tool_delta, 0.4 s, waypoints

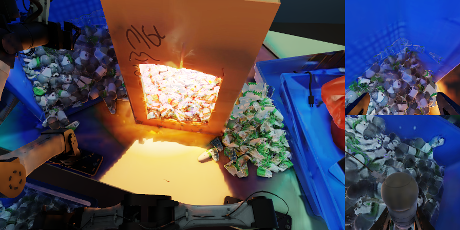R -440 871 34, -75 66 -6, -26 -21 94, 31. L -308 420 517, 22 51 83, 96 2 -27, 92. Camera 1107, 0 87 49, 100 0 0

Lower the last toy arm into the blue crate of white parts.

R501497501500500500485 L500500500500500500500
